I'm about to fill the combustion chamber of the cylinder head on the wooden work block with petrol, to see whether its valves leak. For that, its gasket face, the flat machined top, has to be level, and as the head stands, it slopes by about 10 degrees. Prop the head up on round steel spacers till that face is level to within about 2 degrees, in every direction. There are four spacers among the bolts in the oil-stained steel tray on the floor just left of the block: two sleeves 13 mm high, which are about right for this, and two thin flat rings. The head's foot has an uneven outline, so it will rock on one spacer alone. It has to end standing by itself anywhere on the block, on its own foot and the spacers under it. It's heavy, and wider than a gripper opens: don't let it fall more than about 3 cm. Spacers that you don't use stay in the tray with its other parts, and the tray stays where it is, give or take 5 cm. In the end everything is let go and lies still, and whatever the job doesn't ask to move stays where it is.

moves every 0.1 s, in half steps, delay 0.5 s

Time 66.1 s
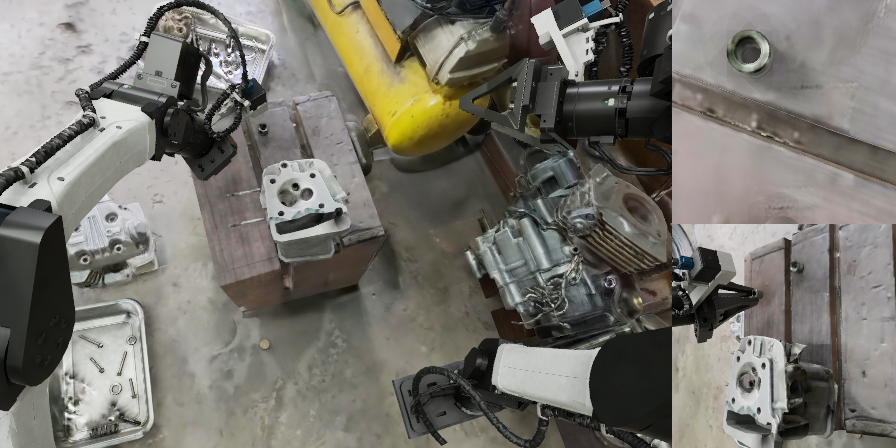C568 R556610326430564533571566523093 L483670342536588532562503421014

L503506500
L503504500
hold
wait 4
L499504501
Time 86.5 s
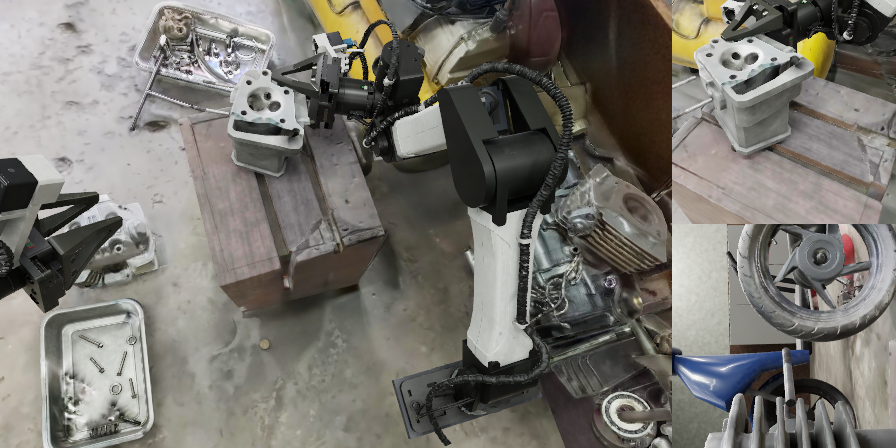C568 R497652361401504510504600501055 L460617296566536566571497430033

R489482491497494503490
R489482491497494503539
R490484493497494503539
R490484493497494503533
R486484489497492503500
R483484489497492503500
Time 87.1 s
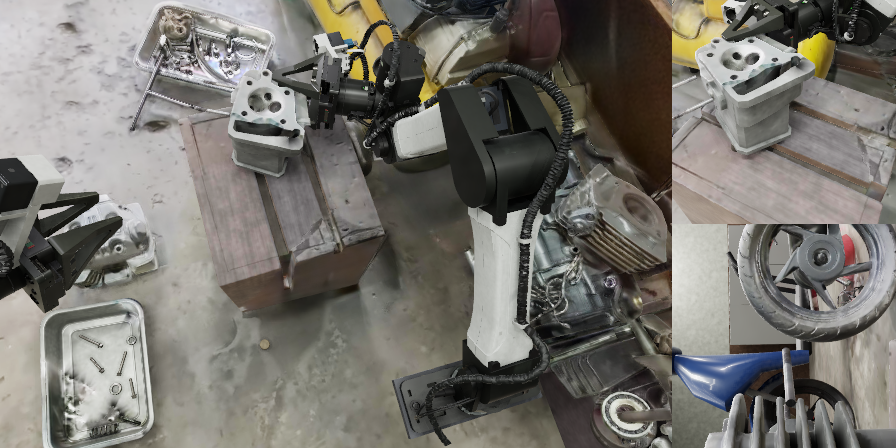C568 R497652361401504510504600501055 L460617296566536566571497430033

R482484487497492503500
R482484487497492503500
R486488489496494501500
R489494491496494501500
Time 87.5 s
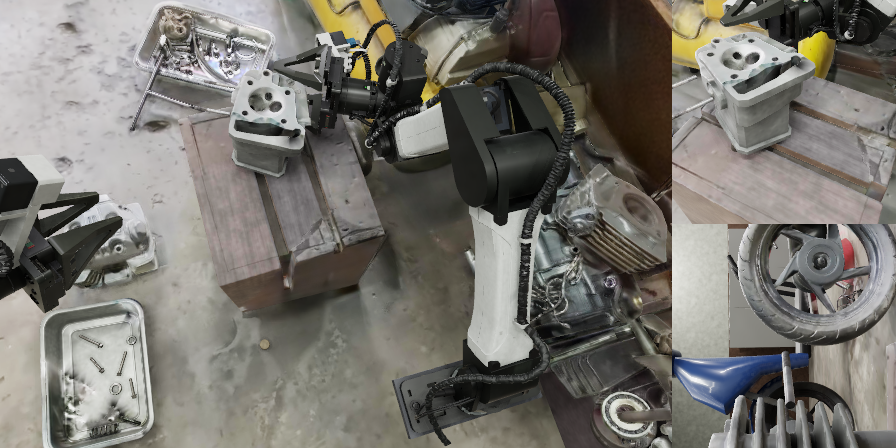C568 R498652361401504511504600502093 L460617296566536566571497430033

R503492486496492501500
R516488479496490501500
R544486473496490501500
R564478468497488503500
R578462465497484500500
R581442462500482494500
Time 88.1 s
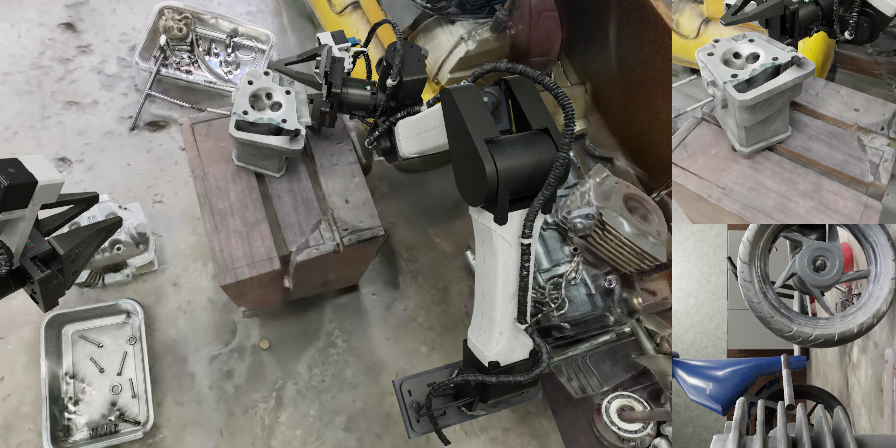C568 R498652362401504512505600503093 L460617296566536566571497430033

R571420472509484477500
R562414478510486462500
R545428472506486460500
R544440462500486458500
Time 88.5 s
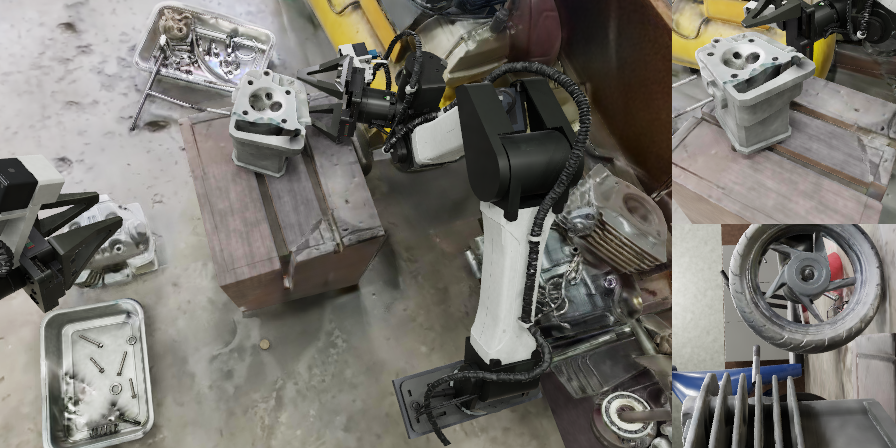C568 R511658361402507516507600499093 L460617296566536566571497430033

R537448455493488462500
R534448452492490469500
R517448452490488482500
R496454453487488493500
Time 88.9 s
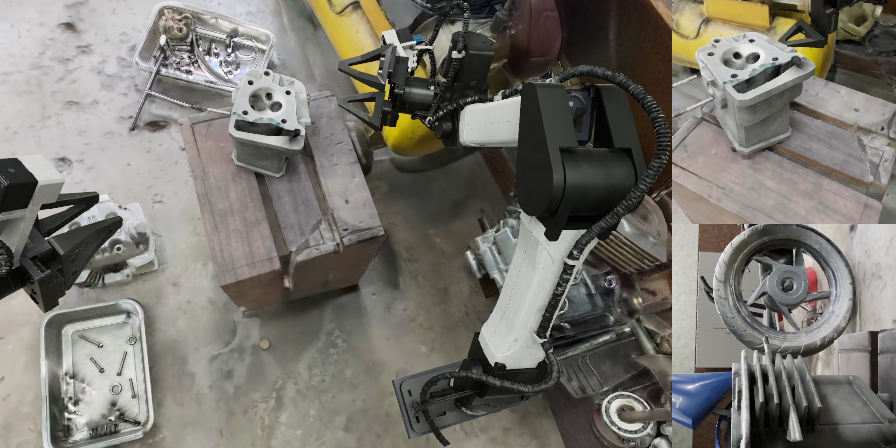C568 R523650364403517518519598510093 L460617296566536566571497430033

R482470459486488503500
R478474466487490507500
R478468474490492510500
R477466477489494511500
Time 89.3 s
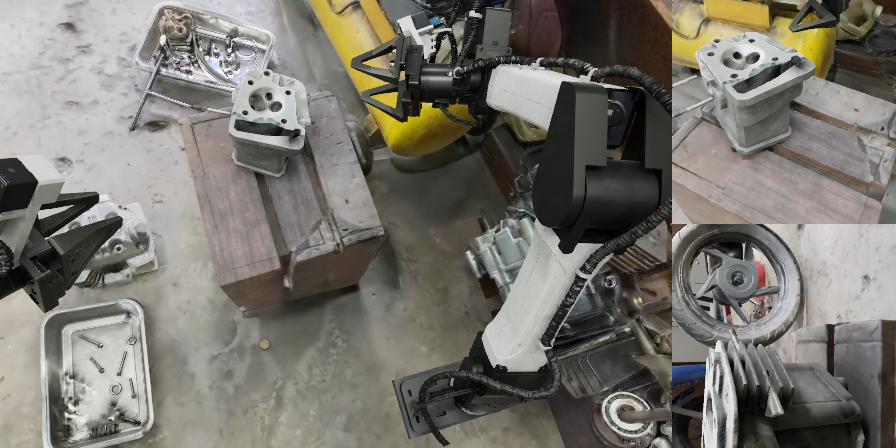C568 R530648362408534518537592513093 L460617296566536566571497430033

R476466479489494511500
R477466477486494511500
R477466477486494511500
R477466477486494511500
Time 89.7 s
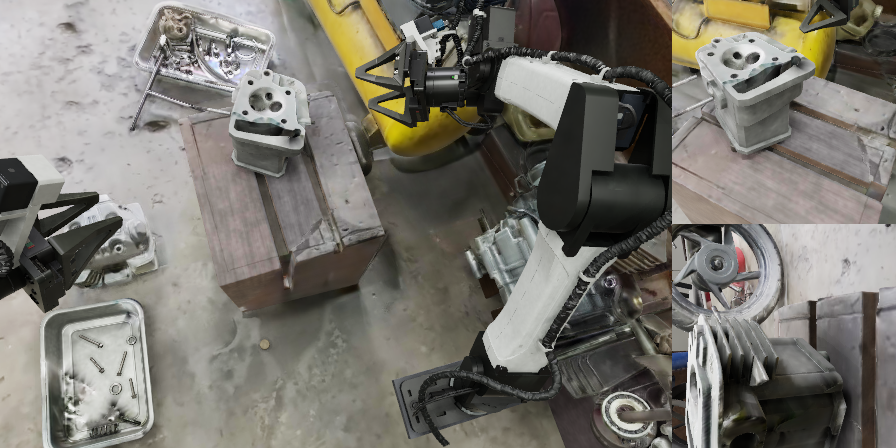C568 R531649360408537516539591514093 L460617296566536566571497430033

R476466479486494511500
R476466479486494511500
R476466479486496511500
R477466480486496511500
R476466479486496511500
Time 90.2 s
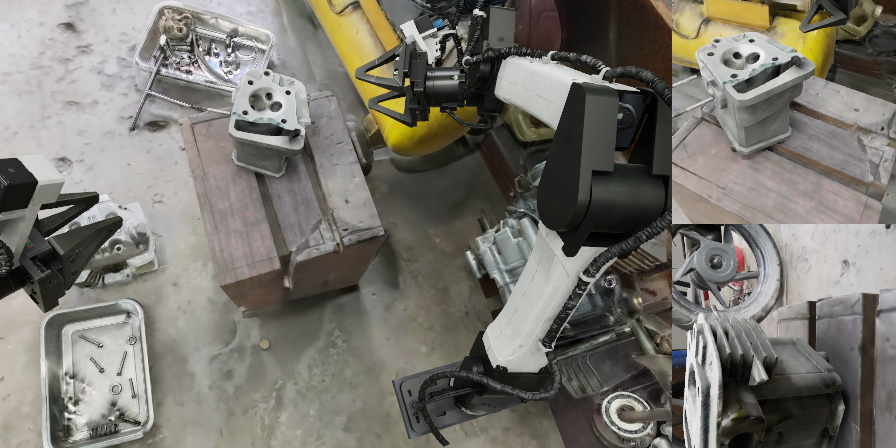C568 R531649360408537516539591515093 L460617296566536566571497430033

R476466479486496511500
R476466479484496513500
R476464479486496511500
R477464480486496511500
R477464480486496511500
R477464480486496511500
R477464480486496511500
R476464479486494511500
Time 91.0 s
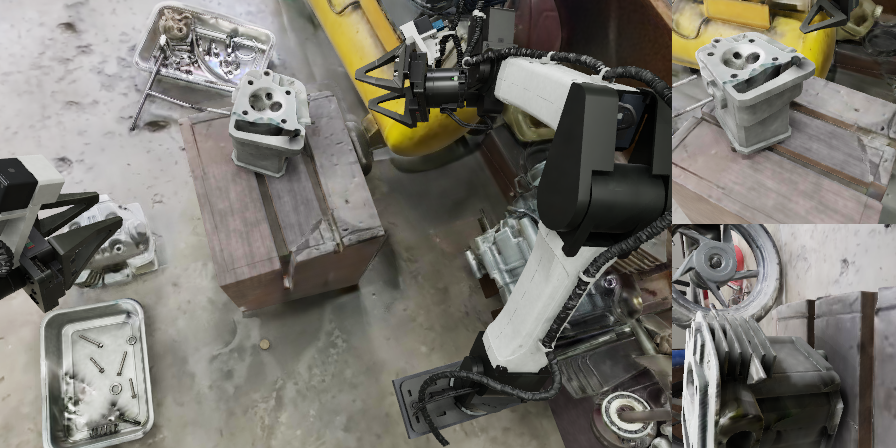C568 R531649360408537515539591514093 L460618296566536566571497430033

R479464481486496511500
R482464484491496511500
R482462487494496511500
R482462487496494510500
R482464487496494510500
R483462489496494510500
R482462490499494510500
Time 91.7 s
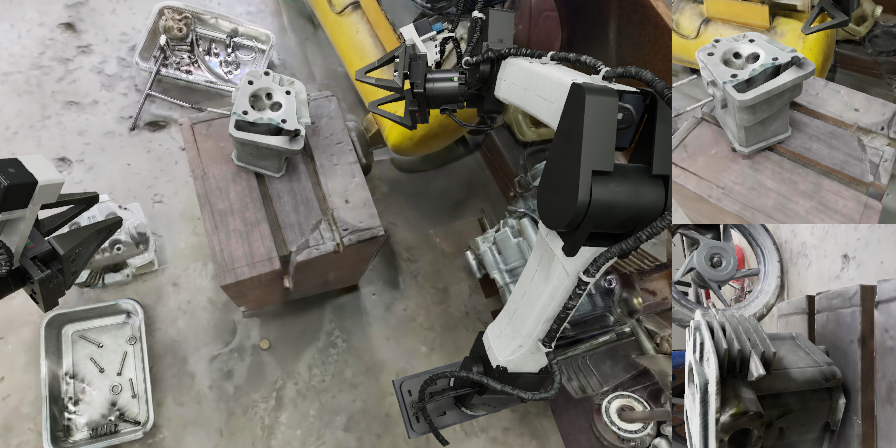C568 R531650359408537515539592511093 L460617296566536566571497430033

R482462490499494510500
R482462493500494511500
R482462493500494511500
R482462493501494510500
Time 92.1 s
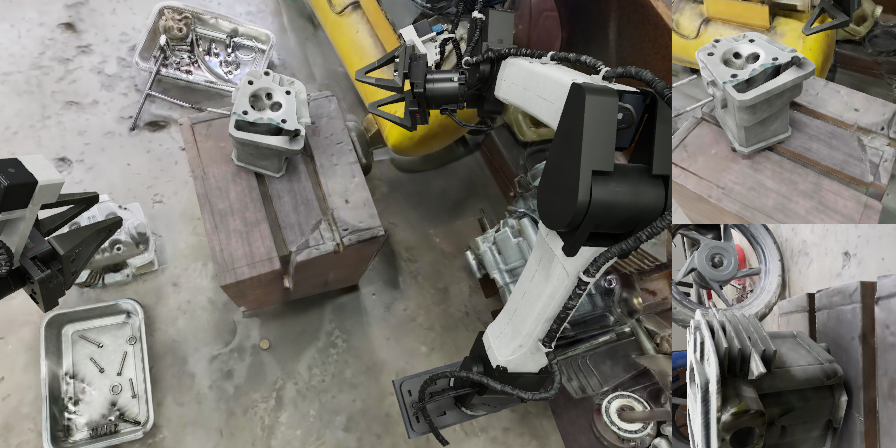C568 R531650359408537514539592509093 L460617296566536566571497430033

R483462491500496508500
R483462491500496508500
R483462491499494510500
R483464491499494510500
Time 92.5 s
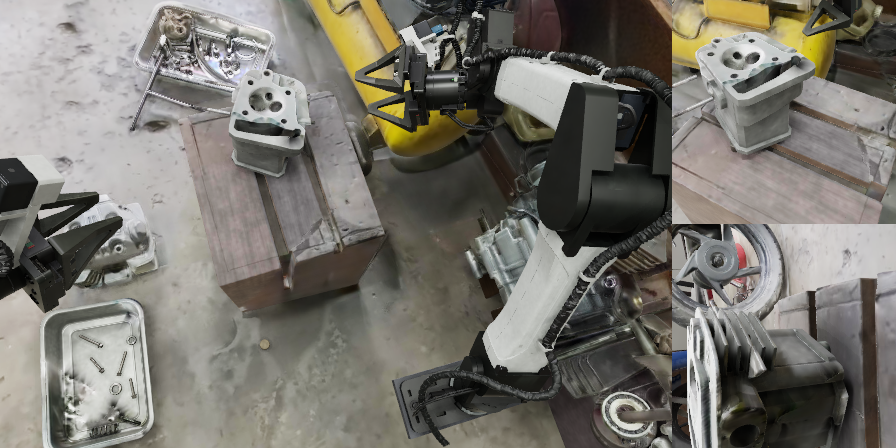C568 R531650359408537514538592509093 L460617296566536566571497430033

R483464491499494510500
R482464493500494508500
R482464493500494508500
R482464493500494508500
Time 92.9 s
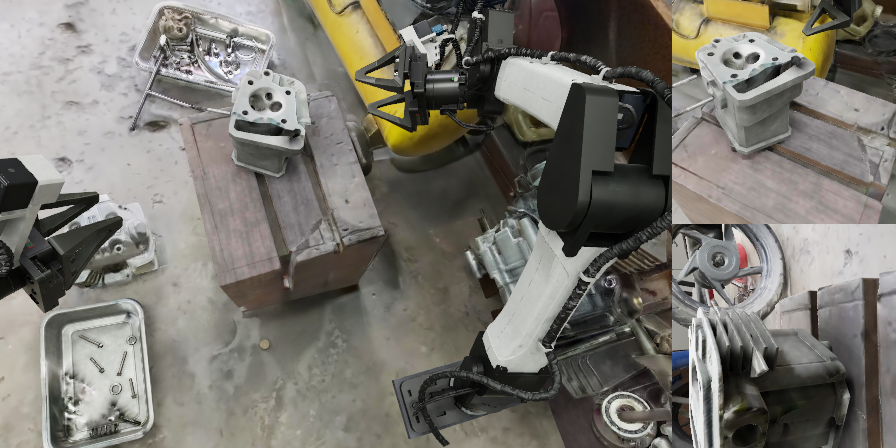C568 R531649359408537514538592509093 L460617296566536566571497430033

R483464494500494508500
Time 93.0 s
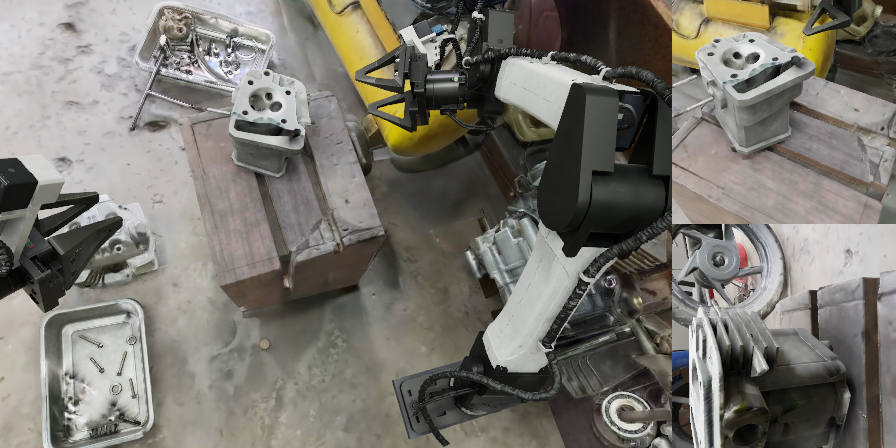C568 R531649359408537514538592509093 L460617296566536566571497430033

done
